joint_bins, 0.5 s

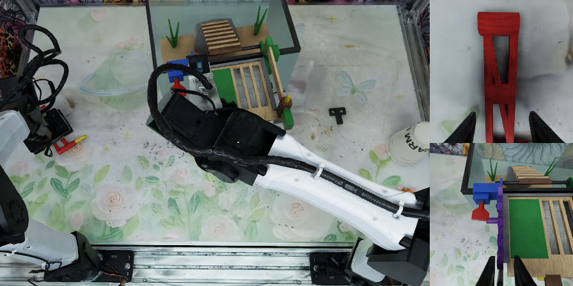R joints 62 102 103 -59 35 42, 284 35 260, 71 13 -69, 17 -98 0, 22. L joints 20 98 55 -31 -4 -16, 320 436 22, 23 16 -96, 60 -80 1, 60. Camera -1 3 844, 34 2 -94, 1 -100 -2

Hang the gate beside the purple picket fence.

128 128 128 128 128 128 59 128 128 128 128 127 127 162
